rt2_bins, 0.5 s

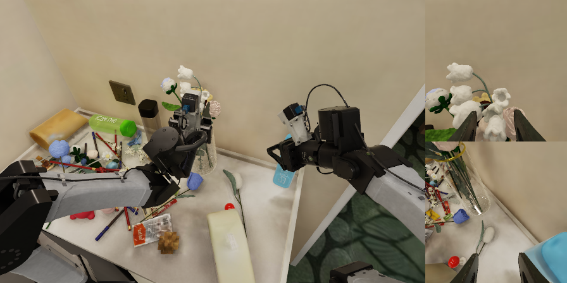R 302 -167 230, 64 49 -58, 55 -83 -9, 46. L 369 38 320, 95 -22 21, -21 -97 -7, 43. Camera -119 1 704, 68 0 -73, 1 -100 0

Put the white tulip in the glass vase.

0 120 148 102 106 178 107 142 85 143 134 136 156 124 133
